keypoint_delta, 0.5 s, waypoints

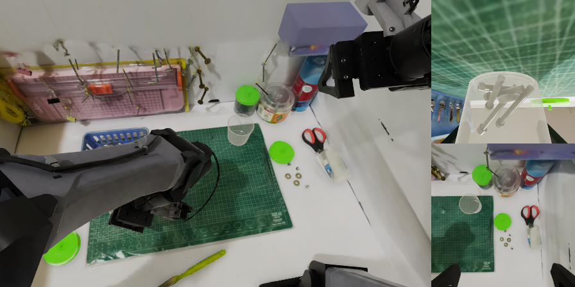R 225 248 270, -6 88 48, 99 -2 16, 92. L -168 511 153, -64 77 6, -9 0 -100, 68. Camera 558, 5 85 52, 100 -6 0

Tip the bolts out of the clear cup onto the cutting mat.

R500500500 L499477500500499504499500494
